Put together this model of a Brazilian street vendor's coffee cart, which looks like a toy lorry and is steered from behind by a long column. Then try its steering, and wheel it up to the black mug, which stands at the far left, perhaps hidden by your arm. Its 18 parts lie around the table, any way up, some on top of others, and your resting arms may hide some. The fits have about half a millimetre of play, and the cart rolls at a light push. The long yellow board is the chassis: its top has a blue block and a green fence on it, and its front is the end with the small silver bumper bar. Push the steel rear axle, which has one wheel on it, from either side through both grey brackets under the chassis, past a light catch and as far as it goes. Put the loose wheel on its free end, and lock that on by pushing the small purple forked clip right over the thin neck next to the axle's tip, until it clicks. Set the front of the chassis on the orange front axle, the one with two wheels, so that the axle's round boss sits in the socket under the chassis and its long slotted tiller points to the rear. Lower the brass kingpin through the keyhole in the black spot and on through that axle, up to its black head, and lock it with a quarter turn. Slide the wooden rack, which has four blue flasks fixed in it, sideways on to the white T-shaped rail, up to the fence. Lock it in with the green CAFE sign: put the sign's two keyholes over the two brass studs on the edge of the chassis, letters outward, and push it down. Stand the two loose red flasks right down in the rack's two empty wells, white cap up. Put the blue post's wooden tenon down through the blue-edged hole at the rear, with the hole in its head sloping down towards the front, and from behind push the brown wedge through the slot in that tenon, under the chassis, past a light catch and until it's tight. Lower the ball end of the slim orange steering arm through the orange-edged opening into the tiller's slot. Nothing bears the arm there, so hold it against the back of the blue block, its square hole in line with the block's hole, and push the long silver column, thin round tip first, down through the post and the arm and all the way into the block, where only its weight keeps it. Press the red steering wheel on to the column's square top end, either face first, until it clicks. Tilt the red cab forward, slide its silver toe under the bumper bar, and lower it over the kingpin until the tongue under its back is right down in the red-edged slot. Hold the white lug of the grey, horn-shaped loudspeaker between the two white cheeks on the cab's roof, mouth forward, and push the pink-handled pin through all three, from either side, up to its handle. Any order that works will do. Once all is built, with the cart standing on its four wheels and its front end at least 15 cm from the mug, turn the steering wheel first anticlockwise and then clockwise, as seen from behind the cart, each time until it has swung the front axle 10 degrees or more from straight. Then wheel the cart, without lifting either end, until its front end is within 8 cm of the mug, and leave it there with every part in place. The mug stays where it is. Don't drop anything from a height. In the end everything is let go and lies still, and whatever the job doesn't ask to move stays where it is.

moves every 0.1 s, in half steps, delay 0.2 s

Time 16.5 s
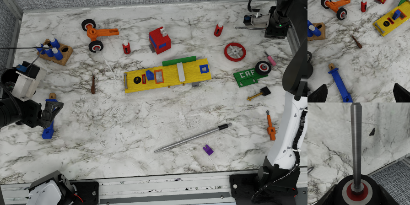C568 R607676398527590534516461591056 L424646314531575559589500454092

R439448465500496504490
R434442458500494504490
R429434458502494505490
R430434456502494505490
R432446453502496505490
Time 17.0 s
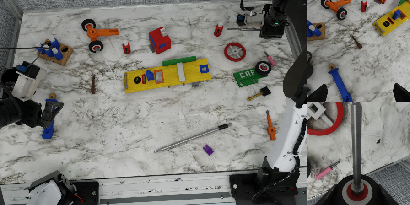C568 R596670387523593528512469594056 L424646314531575559589500454092

R435460447497496505490
R436468444496496504490
R437474446496496504490
R439480443496496504490
R440484441496496504490
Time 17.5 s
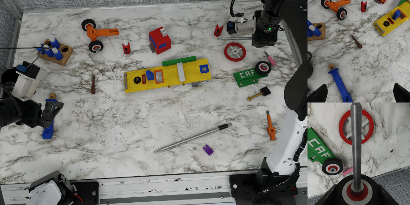C568 R584666374519596520508478597056 L424646314531575559589500454092

R444492441494496504490
R448498443494496504490
R451504442492496503490
R463498466
R465504467496498503490
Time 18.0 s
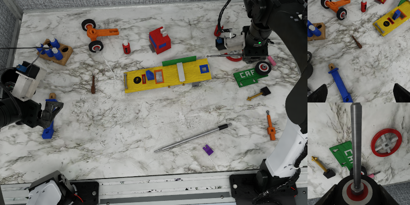C568 R574669358517598508504491599056 L424646314531575559589500454092

R467510463496498503490
R461522447493496501490
R467510468
R469514473499498502490
R473520473499500502490
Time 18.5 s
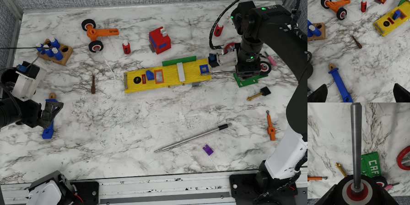C568 R570674347517598498501502600056 L424646314531575559589500454092

R473528464496498500490
R470520479
R474518494504498502490
R479518503506500501490
R483520503506500501490
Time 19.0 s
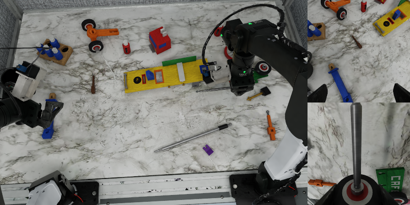C568 R567681336519597488499512599056 L424646314531575559589500454092

R483518503
R483516507506500501490
R483512512508500502490
R482510513508500502490
R484512510505500503490
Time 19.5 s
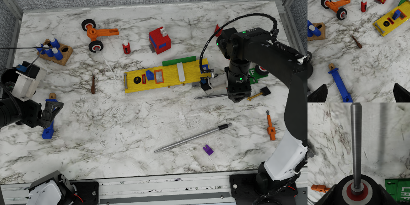C568 R566686333520597486500515599056 L424646314531575559589500454092

R485512508
R484512510504498502490
R485508513
R486504515506498501490
R486504515506500501490
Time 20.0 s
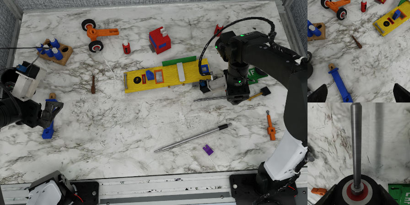C568 R565688331520597485499516599056 L424646314531575559589500454092

R488504516
R488504516
R488504516
R488504514
R492502512
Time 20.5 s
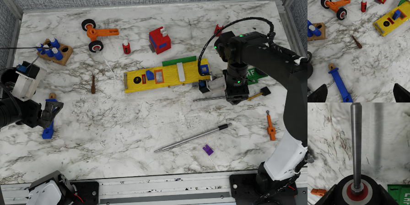C568 R565688332520597486499515599056 L424646314531575559589500454092

R497502510
R498500508
R498498508
R499496506
hold
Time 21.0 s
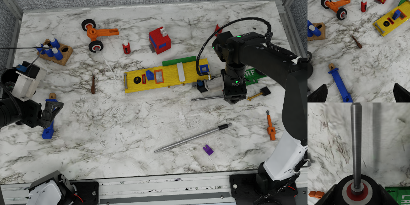C568 R564689333519597487499513599056 L424646314531575559589500454092

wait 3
R501506498
R499512497
R499516497498498499490
R498522495
R499524493
R502526492
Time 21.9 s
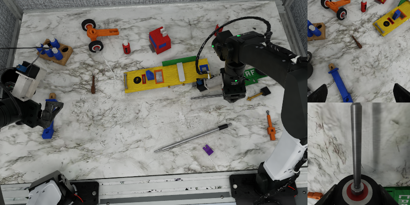C568 R563689334519597488499512599056 L424646314531575559589500454092

R503522490
R503516490
R504512488
R504510488
R504510487
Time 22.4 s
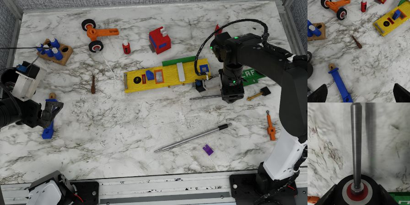C568 R563691335519598489499512599055 L424646314531575559589500454092

R504508487
R504506488
R503502495
R500500500
hold
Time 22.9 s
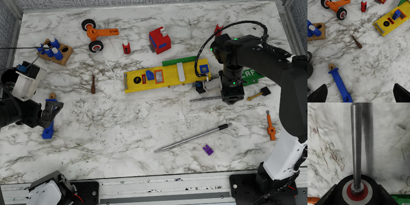C568 R563692334519597488499513599055 L424646314531575559589500454092

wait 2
R500500500500500500516 L510492525499512502500
R500500500500500500516 L522484551499522502500
R497482501500500500515 L533478572499530502460
R494466504 L536482580501532503460
R491450504 L538486577502530505460
R491452509 L525486553504520504469
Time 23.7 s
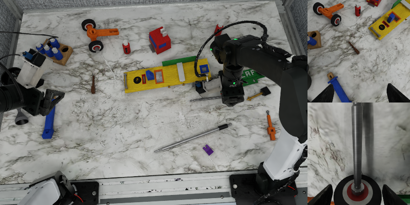C568 R563692333520597487498514599070 L428644324539576552582497442053

R493448505 L530492553504520504478
R494442504 L538498554503522504493
R493430505 L548500569502528505500
R493440505 L537502552503522504500
R498440499504506504500 L538506550503520504500
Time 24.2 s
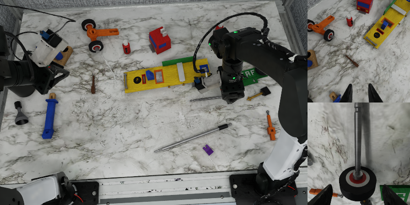C568 R561684335520597487498514599070 L437643336547576545571498429023

R503438495505512507500 L545508549503522504500
R504426497510514512500 L559512561503526504500
R501432503512514513500 L545512545503520504500
R507436499513518515500 L545516540503518504500
R513444496513524518500 L551516541503518504500
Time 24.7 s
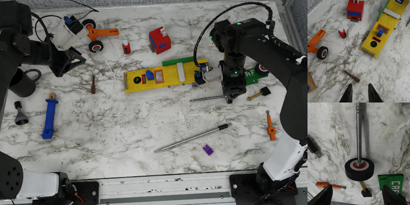C568 R561677335518598488501512599070 L447645346553577537559498419023

R517442493514528521500 L563520554503522504500
R513452493513524518500 L549520540501518503500
R511458487511524519500 L547524535501518503500
R511464483510524521500 L554524531503518504500
R515462483511528523500 L567528540503522504500
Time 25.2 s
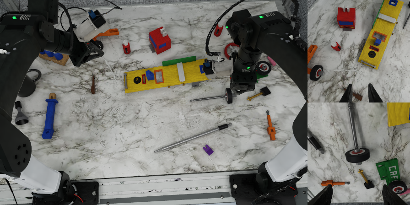C568 R563669335509599494513505599070 L457648353556577530549499413023

R510464489513524520500 L557526529501518503500
R506464492514524521500 L554532527501516503500
R506466492515524523500 L557532524501516503500
R511464492517528524500 L570536530503520504500
R507466499517522520500 L555532523501516503500
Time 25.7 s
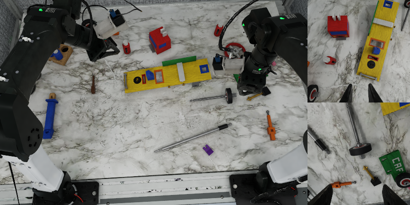C568 R567665332499600496526504596070 L469653359559577524539499408023

R502466501519522521500 L556538517501516503500
R503470499518524522500 L556538517501516503500
R509466496521528526500 L570544521503518504500
R506468501519522521500 L557538515501514503500
R501466503521522521500 L558544509500514504500
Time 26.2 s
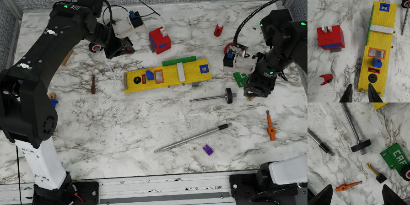C568 R570662329489599504541501591070 L482659363561577518528500404023

R501468503520524523500 L558544509501514503500
R505468498522528524500 L567550513501516503500
R504468502521522521500 L552544508501512503500
R501466503522520522500 L555550503500512504500
R501468503522522522500 L555550503501512503500
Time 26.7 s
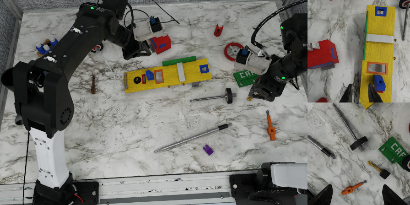C568 R573658327481597513553499585070 L495667364562578511518499402023

R504468502522524522500 L557554506501512503500
R503468504522520520500 L552554503501510503500
R504462502526524524500 L530538502501506503500
R506460496530530529500 L511520505
R504464500528524525500 L501508507
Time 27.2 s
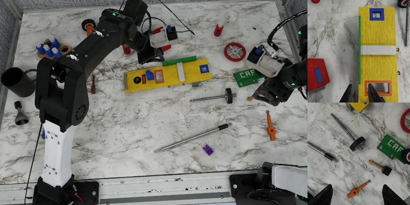C568 R575655324474594522564499577070 L505675363562579506511499401023

R501460503530522524500 L499508506
R499462506529520523500 L500510504
R501466503529522523500 L498510504
R499466506526516520500 L498510504
R497468510525514517500 L498510504
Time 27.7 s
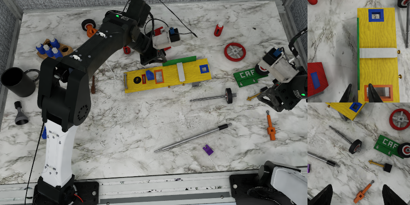C568 R577652321469587537576500565070 L506675363562578507511500401023

R500470509525514517500 L499508502
R502470505527516518500 L500506500
R503464504529518519500
R498466508526512515500
R496470513521506511500
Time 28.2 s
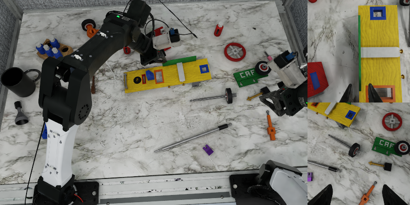C568 R578650319466581548583501556070 L506676364561579507511500401023

R496476516517502506500
R499478515515500505500
R500480513514500503500
R500480513514500503500
R498482513513500502500
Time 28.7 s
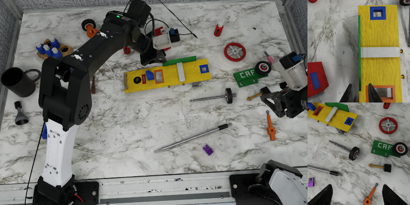C568 R578648319465578552584502554070 L506676364561579507511500401023

R498486508508500502500
R500494504
hold
hold
hold
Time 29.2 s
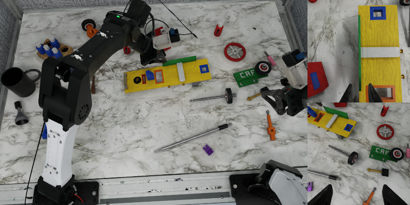C568 R578646321464575556584500554070 L506676364561579507511500401023

hold
L509514500
L519526503
L516526504
L520534501
L521532499
L521530502
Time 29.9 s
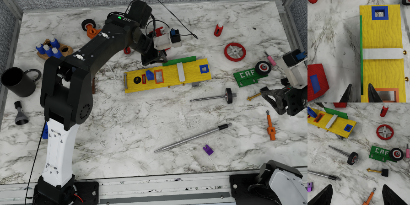C568 R578646321464574556584500554070 L507678365561579507510501401023

L520530501
L513524502
L511520501
L513518502
L514522503
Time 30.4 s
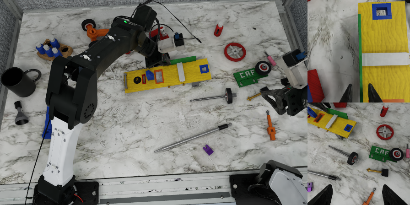C568 R578646321464574556584500554070 L510682365561579507510501401023

L515524501
L512520499
L508510502
L505506503
L504504502
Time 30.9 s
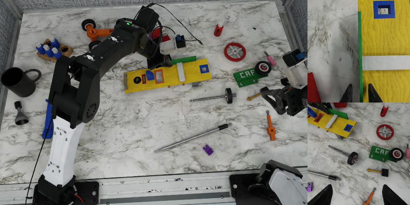C568 R578646321464575556584500554070 L511684365561579507510501401023

L504504502
L504504500
L504506500
L503504499
hold
hold
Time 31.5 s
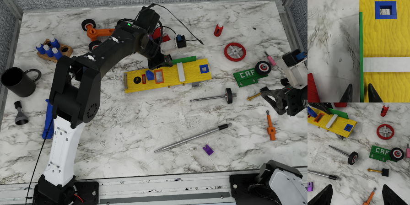C568 R578646321464575556584501554070 L512685365561579507511500401023

hold
L500498500502500501477
L500498500502500501477
L500498500502500501492
hold
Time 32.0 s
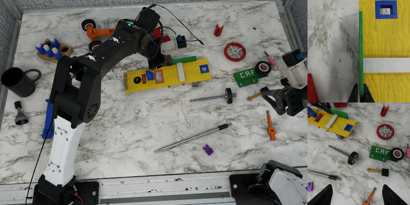C568 R578646321464575556584501554070 L512685365561579507511500401004

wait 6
L498476499
L498452499
L510430498500496500497
L520410496501494498497
L551424492501486494497
L567444486497480492497
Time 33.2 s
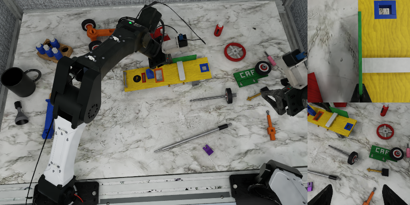C568 R578646321464575556584501554070 L513681366558581509512502401004

L574460486497478492497
L555458496499482488497
L542468510502482487497
L531476518502484487497
L526486520501486489497
